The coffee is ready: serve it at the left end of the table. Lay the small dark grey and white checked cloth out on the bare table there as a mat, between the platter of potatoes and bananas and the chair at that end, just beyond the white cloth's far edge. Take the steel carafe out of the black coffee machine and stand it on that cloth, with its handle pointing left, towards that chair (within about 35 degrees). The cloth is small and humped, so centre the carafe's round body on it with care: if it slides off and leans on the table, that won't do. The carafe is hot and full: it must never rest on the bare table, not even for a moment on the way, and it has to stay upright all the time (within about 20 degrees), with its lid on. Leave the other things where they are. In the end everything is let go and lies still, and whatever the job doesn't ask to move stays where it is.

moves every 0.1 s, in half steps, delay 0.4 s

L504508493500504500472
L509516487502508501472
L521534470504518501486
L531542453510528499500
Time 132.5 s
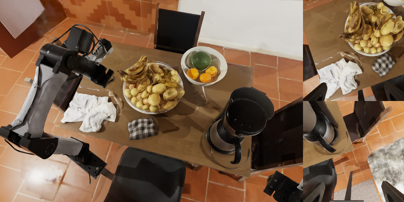C563 R597659258527588539583500444092 L452659359525589539583501444092

L520524460510522499500
L522528457508522500500
L528538458510526499500
L529546451509528502500
L528546449509530502500
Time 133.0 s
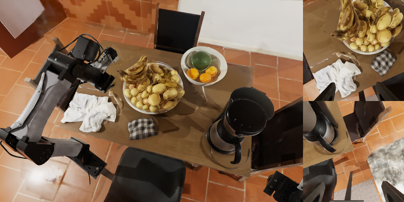C563 R597659258527588539583500444092 L456667354528589536576503436065

L531546451511530501500
L529546453511528501500
L529548453511528501500
L529550453511528501500
L525548454509528502500
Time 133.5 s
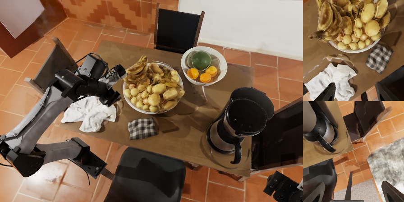C563 R597659258527588539583500444092 L463678345535587534562506422065

L525548454509528504500
L529550453511528501500
L528548456511526501500
L526550456509526502500
L526548458511526501500
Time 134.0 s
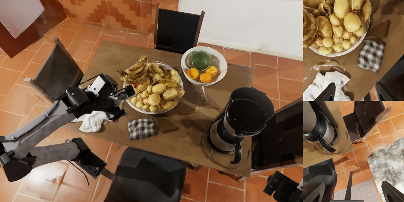C563 R597659258527588539583500444092 L469690335540586530545510411065

L524546459509526502500
L514528474507516502500
L511522480506514500500
L514520482508512498500
L513524478506514500500
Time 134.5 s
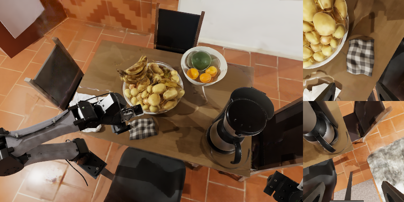C563 R597659258527588539583500444092 L476702326545586526525515404065

L510520481506512500500
L509516487504510499500
L508514490504508501500
L508512490504506501500
L508512490502506501500
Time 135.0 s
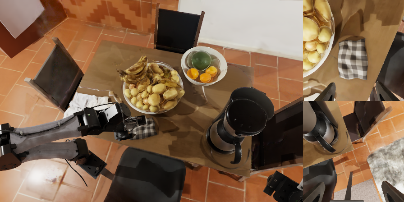C563 R597659258527588539583500444092 L479706321547585524516518403065

L506514490502506501500
L506514490502506499500
L504510493
L501506496
hold
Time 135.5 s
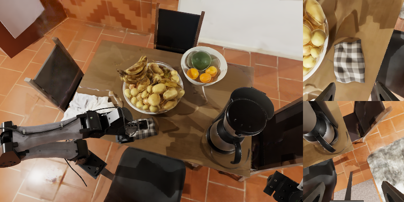C563 R597659258527588539583500444092 L481709319548585523512520403065

hold
hold
hold
hold
hold
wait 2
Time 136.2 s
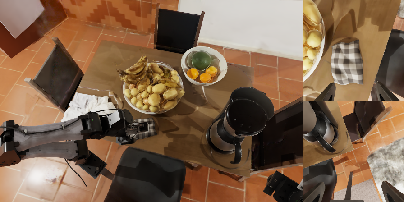C563 R597659258527588539583500444092 L481710318548585522510520403065

L505508503
L509518504498500501500
L515540509495500505500
L519560510490500509500
L519568510488500509500
L515562509488498509500
L512550505487498507500
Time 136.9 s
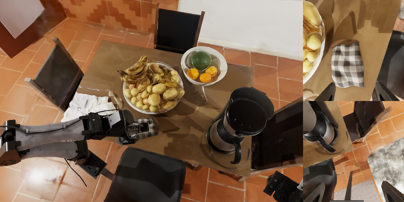C563 R597659258527588539583500444092 L483712319549584523510521403065

L509542502488500503500
L506536500490500503500
L501530498492500502500
L501524498492500502500
L501520498492498502500
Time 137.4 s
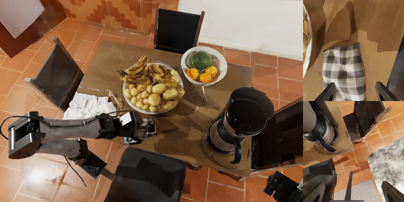C563 R597659258527588539583500444092 L488724321545587520509518402065

L501522498492498502500
L499522496494498502500
L497522497494500502500
L495524495492498502500
L492522494493498504500
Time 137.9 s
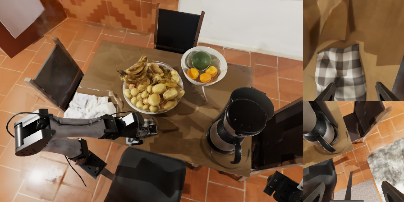C563 R597659258527588539583500444092 L489728322545587519509517402065

L490520492491498504500
L490518492491498506500
L490518492491498506500
L490518492491498506500
L490518492491498506500
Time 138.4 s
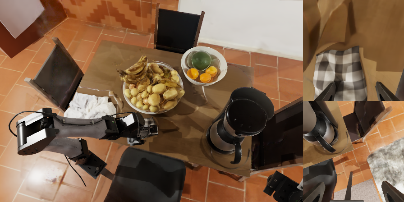C563 R597659258527588539583500444092 L490728322546586520509518402065

L490516492493500504500
L490514494493500504500
L490514494493500504500
L492514492493500504500
L490514492493500504500
L490514492493500504500
L490514494493500504500
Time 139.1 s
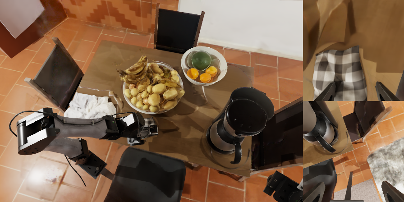C563 R597659258527588539583500444092 L490729322546586520509517402065

L490514494493500506500
L492514492493500506500
L492514494495500503500
L492512494495500503500
L490514492495500505500
L493512487493502506500
L493510481493504506500
L496506470495512505500
L498504461495516505500
L500504451496522507500
L501504442493526506500
L505502439493528506500
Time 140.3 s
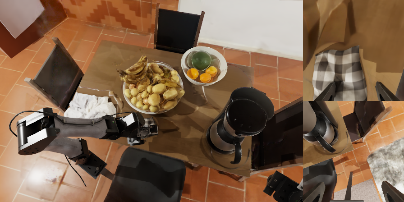C563 R597659258527588539583500444092 L490729322546586520509517402065

L505502439493528504500
L507502438493530504500
L505502441491528504500
L503500450491524504500
L504500453490522503500
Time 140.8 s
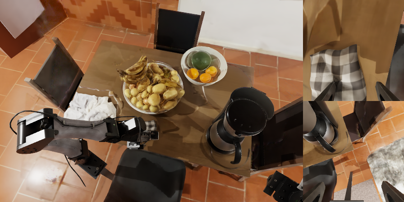C563 R597659258527588539583500444092 L490729315545588516497519402065

L504500453490520503500
L506500453490522503500
L506498453490520503500
L505498462490518503500
L505498462490518501500
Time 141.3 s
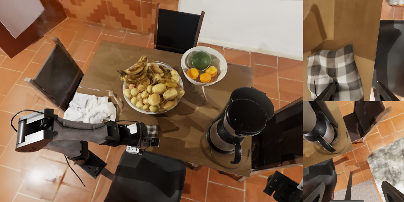C563 R597659258527588539583500444092 L491729310544589512488519403065

L506498461492518500500
L507498463492516502500
L506498467492514500500
L506498474492512500500
L504498474492510500500
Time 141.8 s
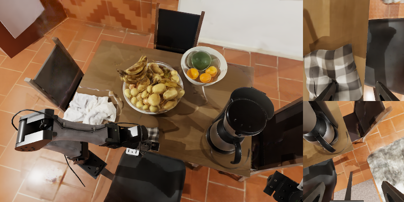C563 R597659258527588539583500444092 L491730307544589509482519404065

L504498474492510500500
L504498476492510500500
L503500479492510500500
L502500483494508502500
L501500489
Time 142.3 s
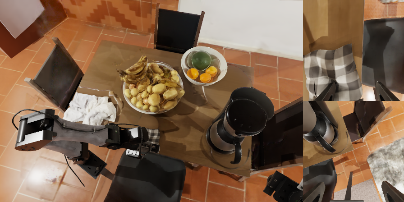C563 R597659258527588539583500444092 L491730306544589508480519404065

hold
hold
hold
hold
hold
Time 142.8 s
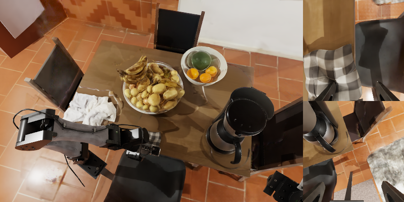C563 R597659258527588539583500444092 L492729302544590503475515404065

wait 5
L498500501
L497500497
L496490493
L496482491
L497480495509496496500
L501478502518494489500
L501484510533492485500
L497494521545488482500
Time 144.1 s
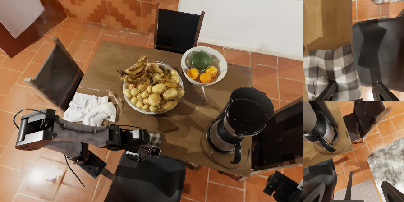C563 R597659258527588539583500444092 L491729301542591502472515405065

L497498530553486480500
L497498536557484479500
L496498540557482479500
L497496542559480479500
L498498546560480478500
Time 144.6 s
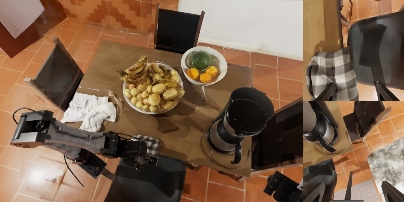C563 R597659258527588539583500444092 L490730296546588513468530410065

L498496546560480476500
L496494547560480476500
L493492545560480476500
L493492545559482474500
L493490543559482474500
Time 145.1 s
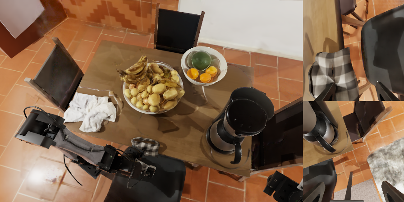C563 R597659258527588539583500444092 L490733295555575537471559424065

L492488548560484476500
L492484550557484475500
L491478552556484477500
L487472555558486483500
L484454552548486487500
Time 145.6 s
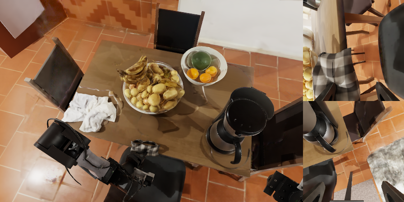C563 R597659258527588539583500444092 L491737296562552558479583448065

L482442548542486495500
L484436541530486494500
L492434531518486489500
L498442525511486485500
L502450522508486481500
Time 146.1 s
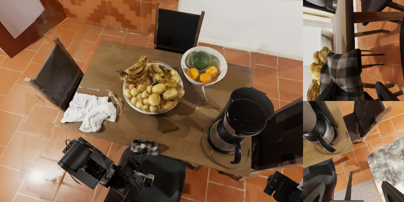C563 R597659258527588539583500444092 L491735300565531569485595472065

L501458520508486481500
L499460521506488482500
L501460520506488482500
L499462521506488482500
L498468517507488486500
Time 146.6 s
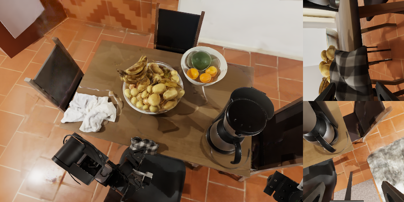C563 R597659258527588539583500444092 L490733301565529571483596476065

L497478513506492490500
L498486507502494493500
L499492504
hold
hold
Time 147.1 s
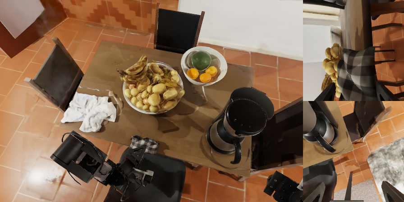C563 R597659258527588539583500444092 L490729303563524574490597477065

hold
hold
hold
hold
hold
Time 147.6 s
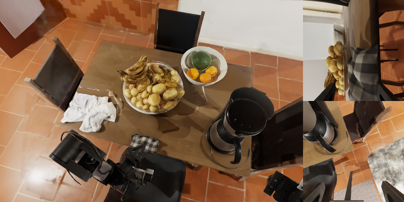C563 R597659258527588539583500444092 L490727304562522575492597479065

hold
hold
hold
L500504494
L497506490
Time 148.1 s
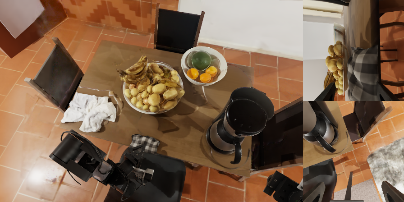C563 R597659258527588539583500444092 L490727304562522575493597478065

L499512488501502498500
L504514484502502493500
L502518485507502496500
L499520488510500499500
L501516487510500497500
L501516489509500496500
L498516492510502497500
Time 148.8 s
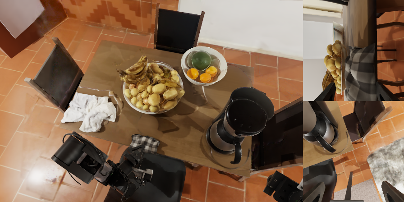C563 R597659258527588539583500444092 L489730304562522575492597478065

L498512494510502499500
L497506495511502503500
L495504497510502506500
L497504497510502506500
L497504497510502506500
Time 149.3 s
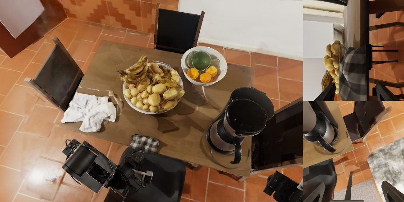C563 R597659258527588539583500444092 L490733302562518576497598479065

L497504497510502506500
L499504496507502504500
L501502496
hold
hold
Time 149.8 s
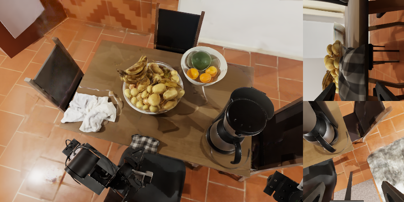C563 R597659258527588539583500444092 L489733302562517576495598482065

hold
hold
hold
L501498502492500502492
L501498504486500504492
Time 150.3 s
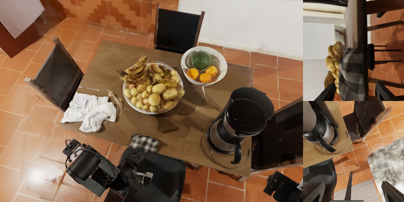C563 R597659258527588539583500444092 L489733302563516576493599485063

L505492505468500502495
L512488505452500500500
L511496512444498500500
L508508514443500502500
L501524510452502506500
L499530504462502506500
L496532501475504507500
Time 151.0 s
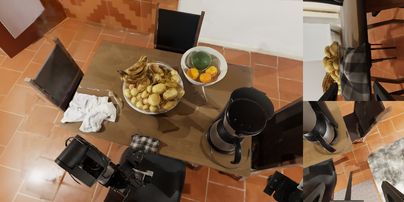C563 R597659258527588539583500444092 L490730303561528574489596473057

L494530502482502503500
L492524502488502501500
L489528505493500504500
L487532505493500506500
L487530505493500506500
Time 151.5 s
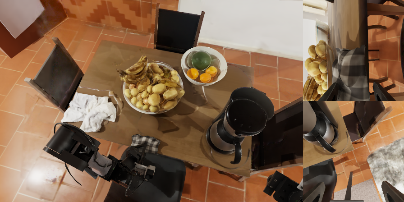C563 R597659258527588539583500444092 L492733305561542567488589455057

L487528505492502508500
L487528505492502508500
L485526506492502508500
L485526504492502508500
L483524506492502510500
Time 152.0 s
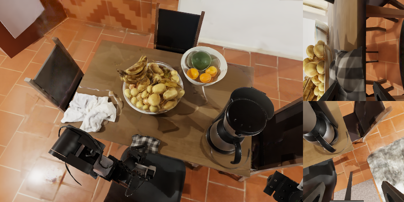C563 R597659258527588539583500444092 L492735304561541568490589455057

L483524506492502510500
L483524505492502510500
L483524506492502510500
L485524504494502508500
L488522501494502508500
L491520498494502508500
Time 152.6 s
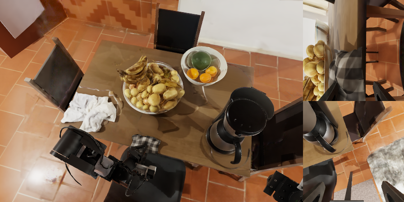C563 R597659258527588539583500444092 L492735305561541568490589455057

L491520498494502508500
L489520499494502508500
L491518498493502506500
L493518498493502506500
L493518498493502506500
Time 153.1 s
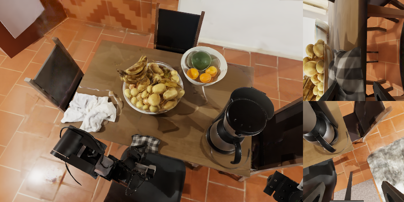C563 R597659258527588539583500444092 L492735305561541568491589455057

L495518497493502506500
L493518498493502506500
L493518498493502506500
L493518498493502506500
L495518497493502506500
L493518498493502506500
L493518498493502506500
L493512496493504506508
L495508495493504506508
L495496495495502505500
L497482497498502501500
L498478494507502496500
L504474491520500489500
L502472493534500487500
L502470493544500485500
L501466496550498485500
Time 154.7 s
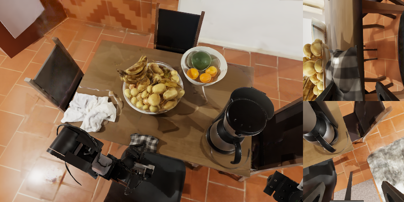C563 R597659258527588539583500444092 L490736306559544568485588456065

L499462498554496486500
L500462506547494490500
L495464514541492498500
L494468516532492502500
L495472514523492500500
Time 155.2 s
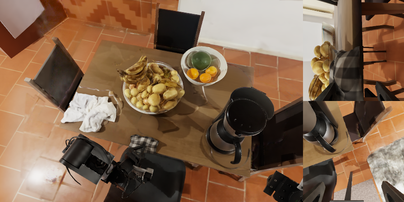C563 R597659258527588539583500444092 L491735304565527571493595470065

L495476512518492499500
L496478509516490498500
L496480507514490496500
L498478507511490493500
L497478505508490492500
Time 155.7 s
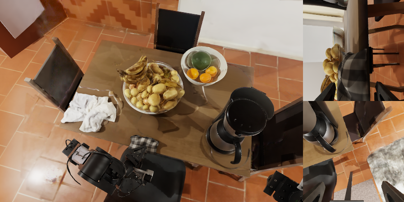C563 R597659258527588539583500444092 L491733304566518573494598482065

L497480505507490494500
L497484505505492495500
L499480504502492491500
L499480504501492489500
L499482504501492489500
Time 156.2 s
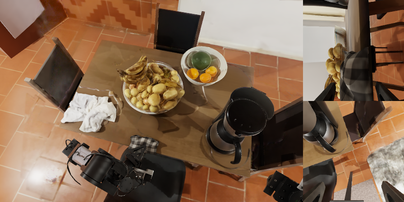C563 R597659258527588539583500444092 L491733305565516574491599487065

L499488504500494494500
L499490504500494494500
L499492504501496496500
L499494504
L499496504
